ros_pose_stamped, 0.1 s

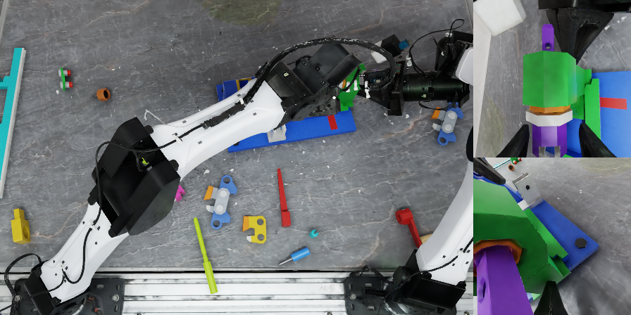R 414 -265 43, 19 86 -48, 88 -37 -30, 0. L 395 -179 107, 52 -41 -75, -85 -15 -51, 52. Camera 3 6 815, 32 -1 -95, -1 -100 1
right_pose: {position: {x: 0.4137, y: -0.2653, z: 0.0430}, orientation: {x: -0.754, y: -0.411, z: -0.338, w: 0.384}}
right_gripper: {position: 0.0000}
left_pose: {position: {x: 0.3948, y: -0.1787, z: 0.1070}, orientation: {x: -0.672, y: 0.651, z: -0.350, w: 0.037}}
left_gripper: {position: 0.0518}

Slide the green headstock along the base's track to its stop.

right_pose: {position: {x: 0.4137, y: -0.2653, z: 0.0430}, orientation: {x: -0.753, y: -0.412, z: -0.338, w: 0.385}}
left_pose: {position: {x: 0.3777, y: -0.1628, z: 0.1411}, orientation: {x: -0.673, y: 0.651, z: -0.350, w: 0.038}}
left_gripper: {position: 0.0520}
